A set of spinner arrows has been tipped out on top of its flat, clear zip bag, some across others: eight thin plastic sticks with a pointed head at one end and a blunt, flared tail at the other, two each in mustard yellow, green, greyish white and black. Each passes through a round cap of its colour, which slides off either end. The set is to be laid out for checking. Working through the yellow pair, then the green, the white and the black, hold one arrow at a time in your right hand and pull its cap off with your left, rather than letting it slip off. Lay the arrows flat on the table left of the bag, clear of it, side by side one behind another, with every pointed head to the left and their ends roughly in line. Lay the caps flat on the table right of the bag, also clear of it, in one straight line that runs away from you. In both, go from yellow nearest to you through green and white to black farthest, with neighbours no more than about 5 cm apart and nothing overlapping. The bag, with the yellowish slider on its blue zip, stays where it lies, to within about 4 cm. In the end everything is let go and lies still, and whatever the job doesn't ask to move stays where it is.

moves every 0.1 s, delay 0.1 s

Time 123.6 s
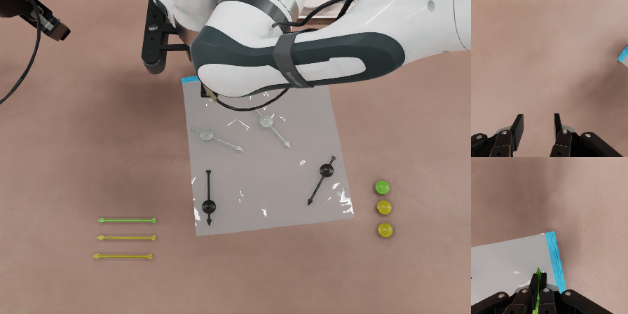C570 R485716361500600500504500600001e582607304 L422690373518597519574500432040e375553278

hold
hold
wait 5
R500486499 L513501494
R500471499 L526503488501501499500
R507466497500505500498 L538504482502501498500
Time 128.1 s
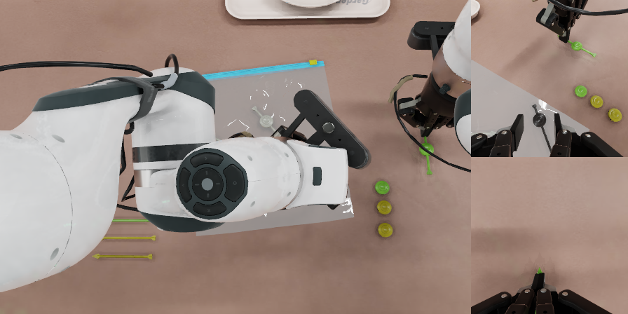C570 R575713336501600497600498490002e618558279 L534701317546581536561500421040e430578256

R503484508504547501498 L548511510505499495500
R499483508504551501498 L549513515504499495500
R497483508504554501498 L551513518504499495500
R497483507504553502498 L548512520503499495500
R497483507504537502498 L547509525501498496500
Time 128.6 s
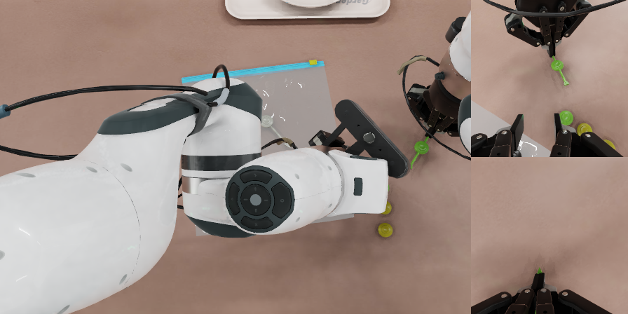C570 R576713336502600497574496433002e617557278 L549706320551577539559502419040e438589257

R498483508504521502498 L544507528500498497500
R499483508503510502498 L540503527500498498500
R499484508503506503498 L535500526e509529518
R498484508503504503498 L530498521e508525513
R498484507503503502498 L526499516
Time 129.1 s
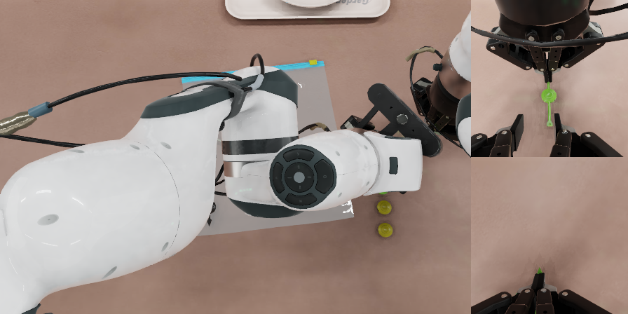C570 R576713337501600497562497421002e616557277 L561709328552576539561500421040e442599263

R499485506503501502498 L521499510
R499489503 L518498509
R500494500 L516498509
L515497509
R501502500 L514497508
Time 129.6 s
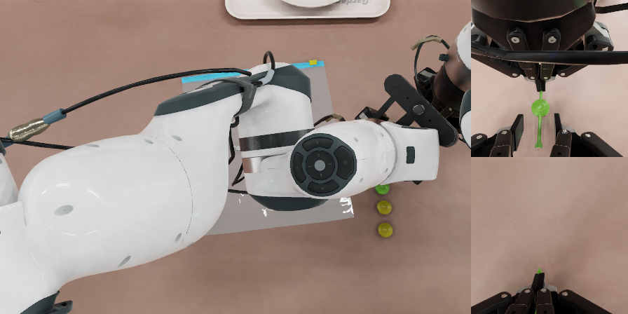C570 R576708338500600500560500420002e617555273 L566709331552576539561500420040e444604266

R500504501 L513498508
R499504502 L513498508
R499503502 L512498506
R498503502 L510497505
R498503502 L508497503
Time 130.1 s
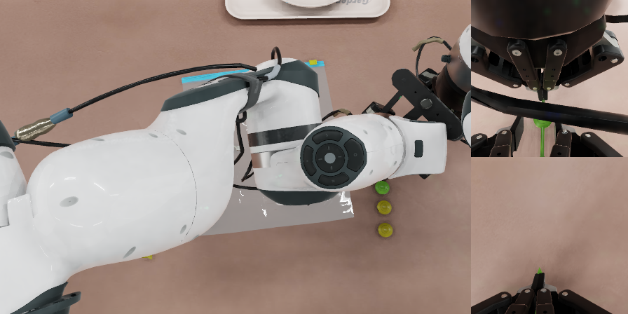C570 R576708338500600500561500421002e617555273 L568710333552576539561500421040e444607268

R498503502 L506497502
R498503502 L505496501
R498503502 L505496501
R498503501 L504497501
R498503502 L503498501
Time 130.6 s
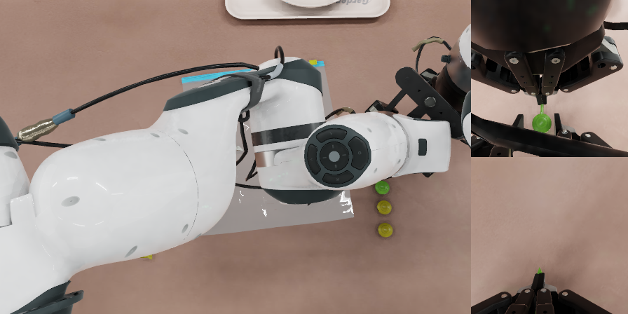C570 R576709338500600500561500421002e617555273 L570709333552576539561500420040e444608268

R498502502
R499501502
hold
hold
hold
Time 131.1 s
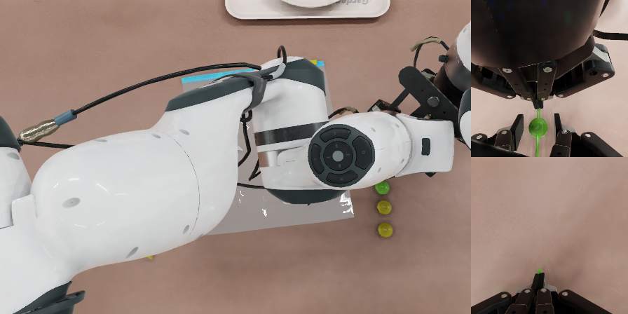C570 R576709338500600500561500421002e617556274 L570709333552576539561500420040e445608268

hold
hold
L499499500500500500461
L499499500500500500461
L499499500500500500461
L499499500500500500475
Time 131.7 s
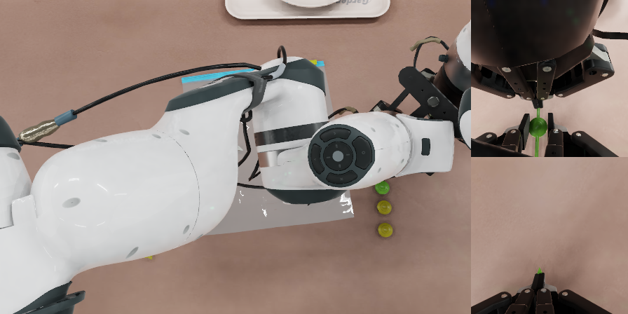C570 R576709338500600500561500421002e617556274 L570709333552576539561500420020e445608268

L499499500500500500481
L499499500500500500481
L499499500500500500481
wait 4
L496497497
L492495494
L486494489
L480493485
L474493480
L470494477
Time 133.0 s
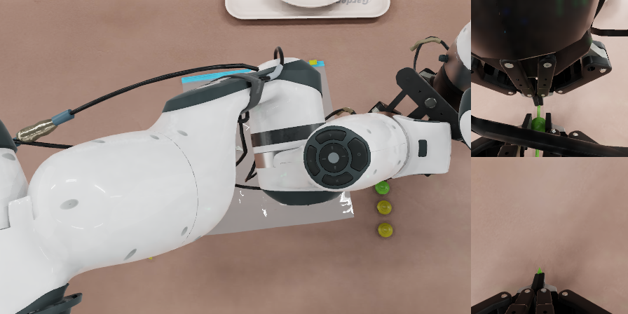C570 R576709338500600500561500421002e617556274 L568709332552576539560501420020e444606267

L468494475
L468494475
L469496477498494499490
L471499479498491499490
L476503482499484499490
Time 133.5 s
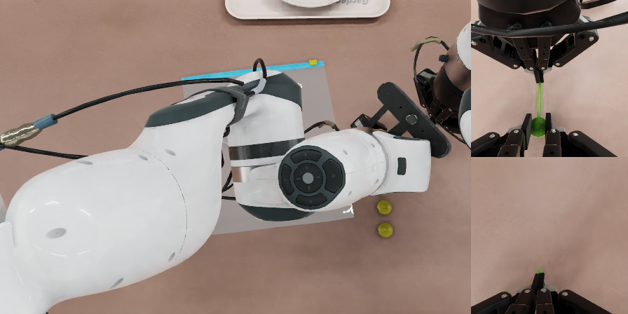C570 R576709338500600500561500421002e617556274 L560708326551576541561501421020e443600259

L482507486499479499490
L486512489499480499490
L491515493500483499490
L494516498501487499490
L495516503501491499490
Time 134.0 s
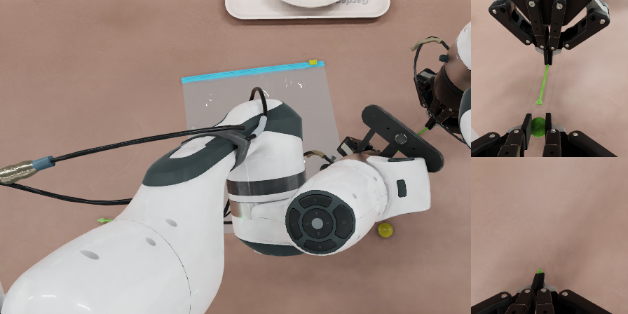C570 R576709338500600500561500421002e617556274 L556710322543576549575500434020e444601247

L498514505501494499490
L500511504501496499490
L502510503501497499490
L503510502501497499490
L503508502501497499490
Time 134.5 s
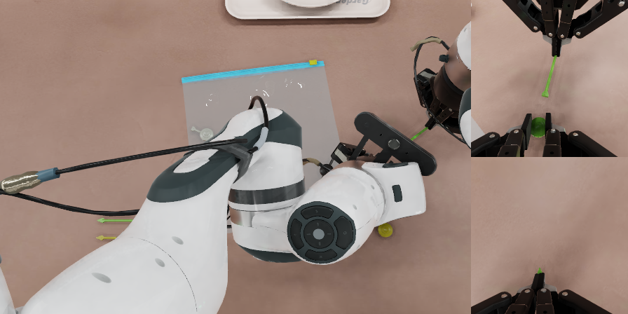C570 R576709338500600500561500421002e617556274 L555714322541576550577501436020e445603245

L503507502501497499490
L503505502501497499490
L502504502
L502504502
L502504502
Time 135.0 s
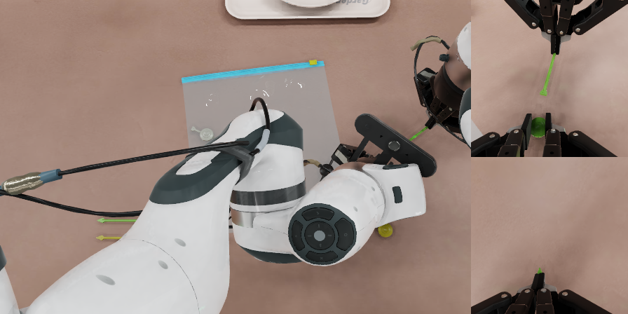C570 R576709338500600500561500421002e617555274 L555715323541576550577501436020e446605245

L502504501
L502503500
L501502499
hold
hold
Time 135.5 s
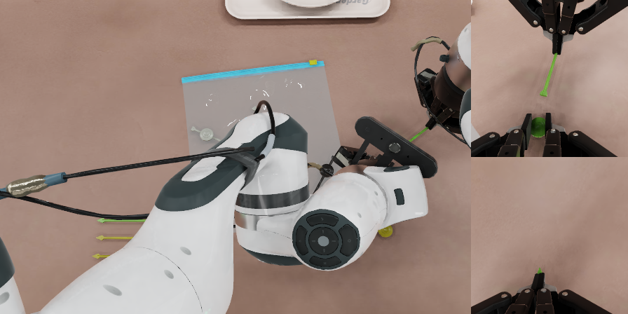C570 R576709338500600500561500421002e617555274 L556716323540575552579500438020e446606244

L498499501
L498499501
hold
hold
hold
L499500500499501500520
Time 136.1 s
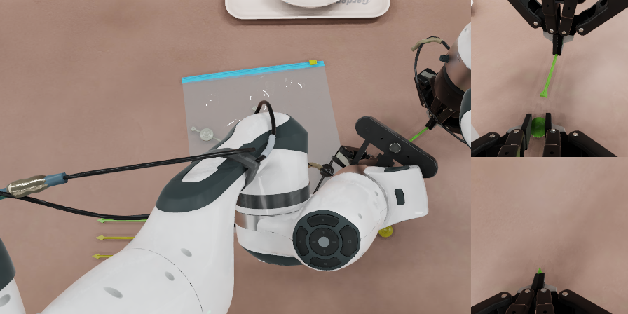C570 R576709338500600500561500421002e617555274 L556716323540575552579501438020e446607244

L499500500499501500520
L499500500499501500520
L499500500499501500514
hold
hold
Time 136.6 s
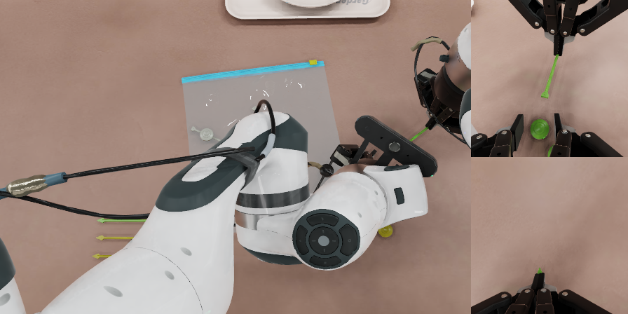C570 R576709338500600500561500421002e617555274 L556716323540575552579501438040e446607244

L500499498
L500498497
L501497497
L500497498
L499498499
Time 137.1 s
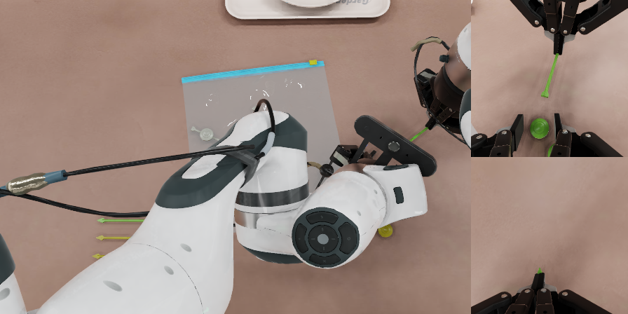C570 R576709338500600500561500421002e617555274 L556716323541576551578500438040e446606245

hold
L498488500
L498475500
L486467496499500501500
L473465493498500503500
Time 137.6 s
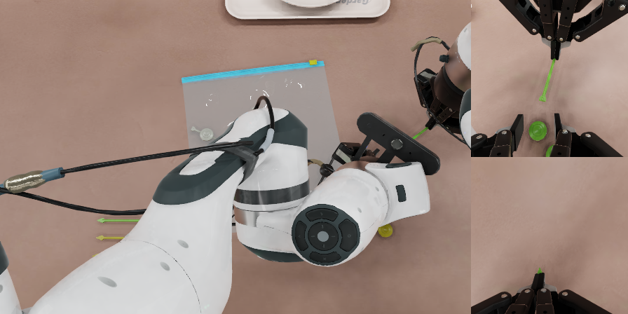C570 R576709338500600500561500421002e617555274 L557711323542575551577499437040e444602245

L462469490497499504500
R500500500500494500498 L453476493496499504500
R500500500500488500498 L448482497496499504500
R500500500500484500498 L450488502496500504500
R500500500500482500498 L450491508496500504500
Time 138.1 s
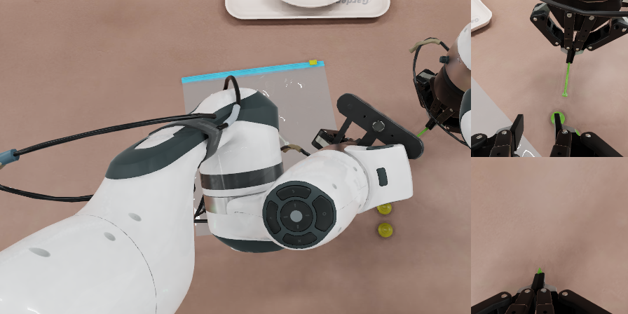C570 R576709338500600500567500426002e617555274 L543702323539579548577500437040e438588246

R500500500500481500498 L451493512496500503500
R500500500500481500498 L453493516496500503500
R489497497500481500498 L452493518496500503500
R478493495500480500498 L452493518495500503500
R470491493500481500498 L454492517495500502500
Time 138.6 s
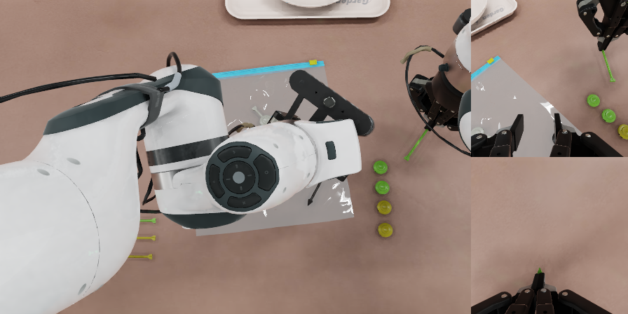C570 R574709337500600500582500443002e616555273 L526700330535582544577501436040e431578252

R464491493501480500498 L454492518495500502500
R461492494501480500498 L454491518496500502500
R461495494501480500498 L455492518496500502500
R460498494500480500498 L454492518496499502500
R459500494500480500498 L454492519496499502500
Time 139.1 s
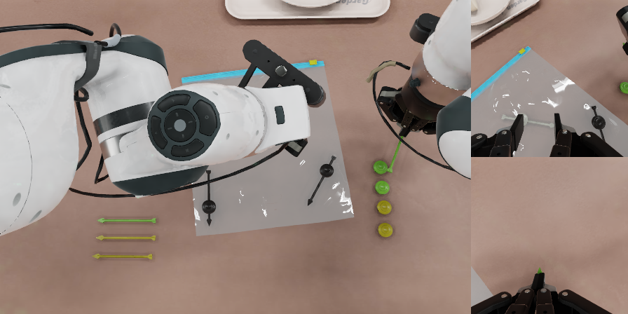C570 R561705333499600502593501464002e614555272 L510699337533586540576501435040e422570262

R459503495499481500498 L454492519496499502500
R456506495499481500498 L454493520496499502500
R454509496499480500498 L453493520496499503500
R454511496499481501498 L454493520496499503500
R453512496498480501498 L453493520496499503500
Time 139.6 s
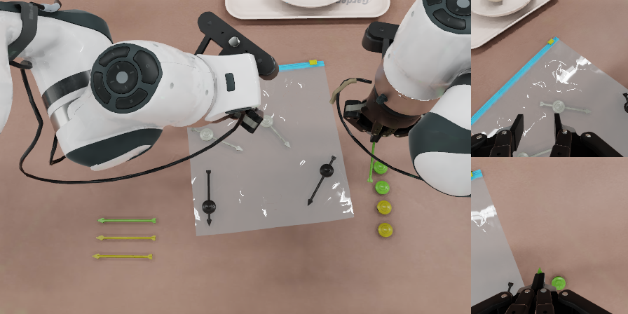C570 R547703330499600504599501486002e611556272 L494697344531588536575500434040e411564270

R453513495498480501498 L451494520495499504500
R453512496498481500498 L451495520495499504500
R452512495498481500498 L450495520495498504500
R451512495498480500498 L450495520495498504500
R452512495498481501498 L452496519495497504500
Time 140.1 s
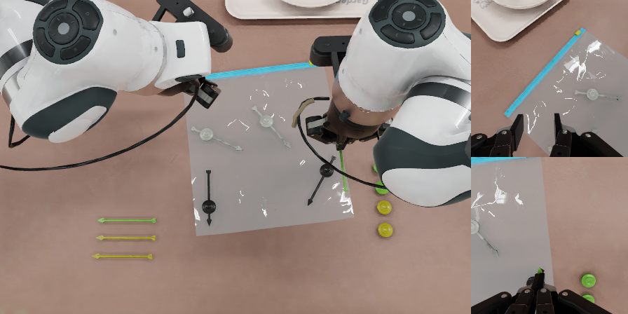C570 R533703327498600504600501510002e607559275 L478694352529590532573501432040e400559276

R452512495498481501498 L452496518494497504500
R452513495498481501498 L452496518494497504500
R452513495498481500498 L453496517493497504500
R451513494498480500498 L453496517493497503500
R450513494498480501498 L453497517493497503500
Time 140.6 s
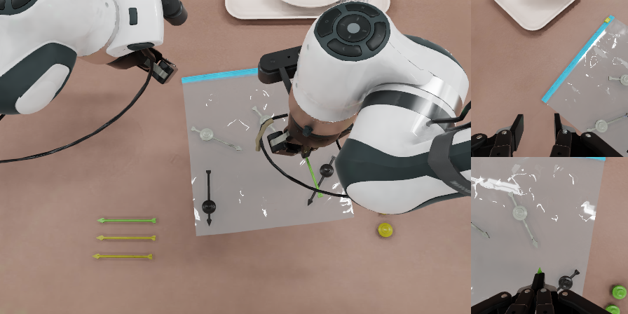C570 R519703324498600504594501533002e601562278 L462693360525593528573502431040e391557279

R451513494498481501498 L455497516494497503500
R451513494498481501498 L454497516494496503500
R451513494499481500498 L455497516493496502500
R451513494499481501498 L457496515493496502500
R449513493498481501498 L457496516493497502500
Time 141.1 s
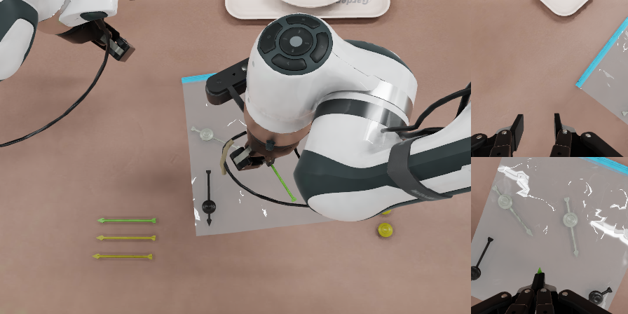C570 R505703320496600505584500554002e595567281 L444691367520595525572503431040e385555279

R448513493498480501498 L457495517493497502500
R452513495498482500498 L463495516494497501500
R449514494498481500498 L477496513495497500500
R446514493498479500498 L490497509496496499500
R452514495498482501498 L499499505496496499500
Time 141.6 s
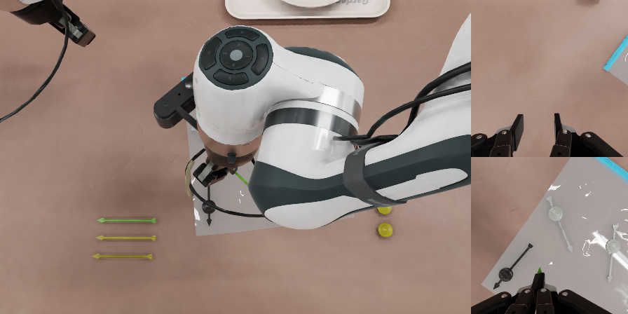C570 R490702317496600505568499573002e589573283 L431690372517596522572503430040e381554278

R450515494498482501498 L502500504496496498500
R449515494498481501498 L503500504496496498500
R454515496498483501498 L503499505496496498500
R451515495498482501498 L503500505497497499500
R448516494499481501498 L502501504
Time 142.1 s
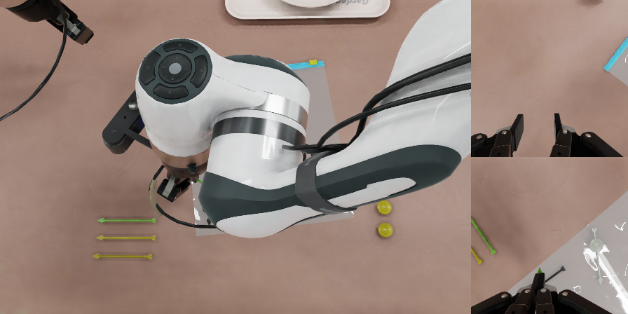C570 R475702313494600505549498587002e581581285 L431689372517597520573501432040e381554278

R454516496498483500498 L501503503
R451517494498482500498 L501504502
R449518494498481500498 L501505501
R455518497498484501498 L501504501
R453522497498483501498 L501503501
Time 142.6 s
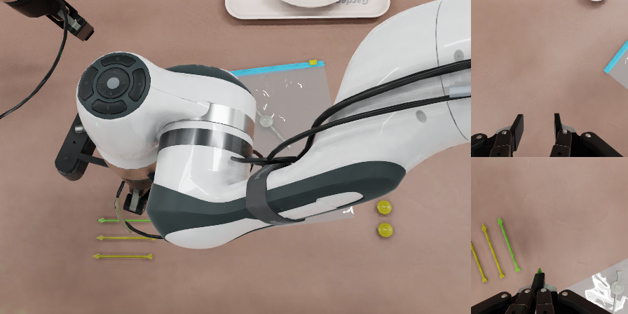C570 R460702309493600505527497596002e573590284 L432689372517597519574500433040e381554278

R455526498499483501498 L501502502
R459527499498485501498
R463529499498487501498
R469529501498489500498
R474528503498491500498
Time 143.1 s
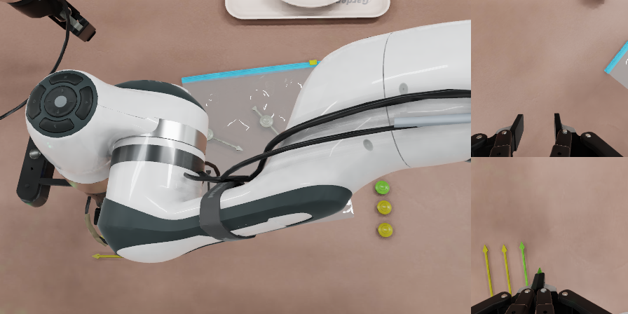C570 R448705306492600505507495600002e566601282 L432690373517597518574500433040e381554279

R480526504498494500498
R486526506497497501498
R491527507497498501498
R494527508
R495526507
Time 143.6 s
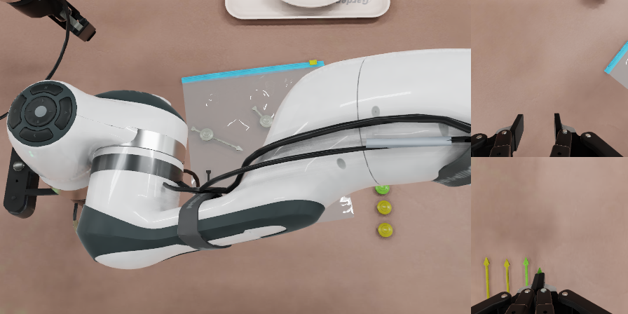C570 R443709306492600505500495600002e562609281 L432690373517597518574500433040e381554279

R496526506
R496527505
R497526505
R497524505
R497521506
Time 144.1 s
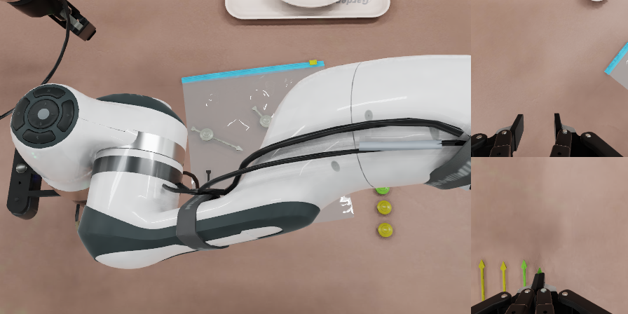C570 R443711306492600504500496600002e561611281 L432690373517597519574500433040e381554279

R496519506
R496518506
R497517505
R498515503
R500511501
